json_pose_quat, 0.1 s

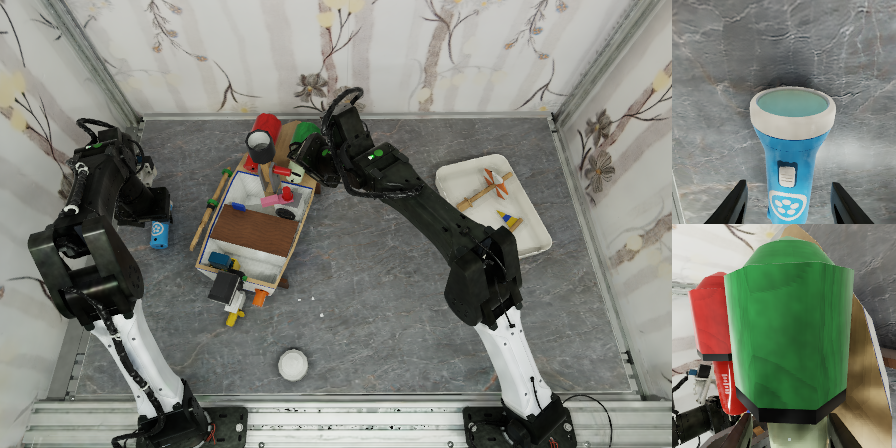R 502 110 152, 45 64 -62, -16 -63 -76, 48. L 416 442 47, 3 0 -100, 10 -99 0, 59. Camera 2 36 858, 45 0 -89, 0 -100 0
{"right": {"position": [0.502, 0.110, 0.152], "rotation": [0.396, -0.885, 0.168, -0.178], "gripper": 0.048}, "left": {"position": [0.416, 0.442, 0.047], "rotation": [0.000, -0.999, -0.051, -0.015], "gripper": 0.059}}

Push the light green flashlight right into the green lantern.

{"right": {"position": [0.502, 0.110, 0.150], "rotation": [0.393, -0.886, 0.171, -0.178], "gripper": 0.047}, "left": {"position": [0.422, 0.442, 0.043], "rotation": [0.004, -0.998, -0.055, -0.033]}}
